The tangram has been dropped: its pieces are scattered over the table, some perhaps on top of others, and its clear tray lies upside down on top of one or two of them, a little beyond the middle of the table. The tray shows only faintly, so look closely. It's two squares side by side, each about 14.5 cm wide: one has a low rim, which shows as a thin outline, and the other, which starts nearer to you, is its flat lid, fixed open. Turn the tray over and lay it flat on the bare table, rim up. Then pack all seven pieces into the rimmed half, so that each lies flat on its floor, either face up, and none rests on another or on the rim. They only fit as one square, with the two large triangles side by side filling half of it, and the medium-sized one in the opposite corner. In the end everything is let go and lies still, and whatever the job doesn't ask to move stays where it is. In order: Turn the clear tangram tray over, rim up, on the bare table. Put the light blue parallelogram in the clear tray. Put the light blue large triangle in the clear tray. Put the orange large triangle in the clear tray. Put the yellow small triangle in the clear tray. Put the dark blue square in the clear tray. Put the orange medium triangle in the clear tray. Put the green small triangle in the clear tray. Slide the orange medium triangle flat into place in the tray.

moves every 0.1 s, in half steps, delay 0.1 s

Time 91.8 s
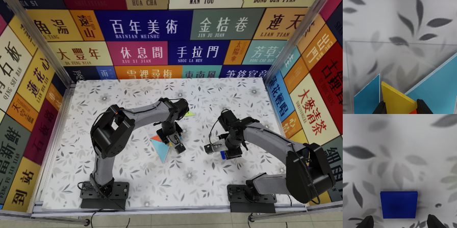C560 R568721327498600501483499598064 L506720336511597480413499451034

L508488503504506496500
L508494503504506496500
L506498502504504496500
L508494505506504496500
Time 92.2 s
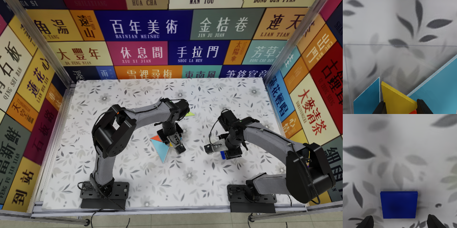C560 R568721327498600501483499598064 L506721336510597479412498452034

L508490505506504494500
L511486509508504495500
L510486507508504495500
L510486507508504495500
L510484507508504495500
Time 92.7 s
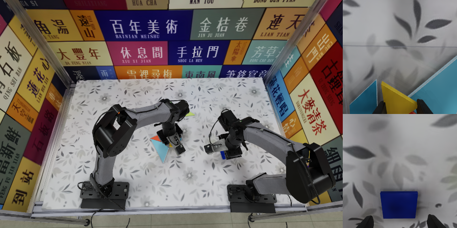C560 R568721327498600501483499598064 L505722336510597478412498452034

L510484507508504495500
L508484507506502496500
L505484508506502496500
L503484508506500496500
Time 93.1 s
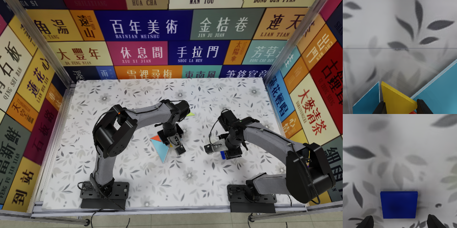C560 R568721327498600501483499598064 L506722336510597479412499453034

L503486508
L501486508
L500492506
L498498504
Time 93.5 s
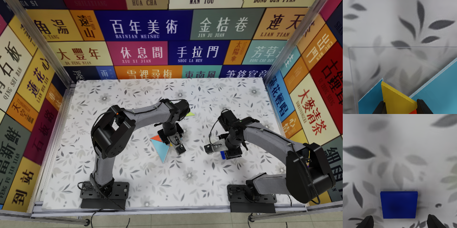C560 R568721327498600501483499598064 L507720336512597481412502453034

hold
hold
hold
R502510498 L500506502500502502500
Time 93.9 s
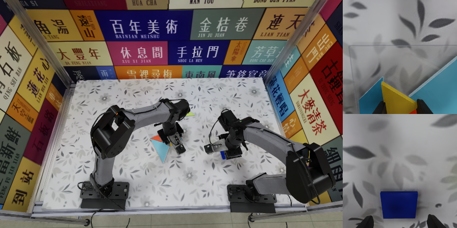C560 R568721327498600501483499598064 L507720336512598482411502453034

R502518496 L500512502502504502500
R502522498 L500514502504506502500
R499520508 L500518502504508502500
R495516518508500505500 L500520498502506504500
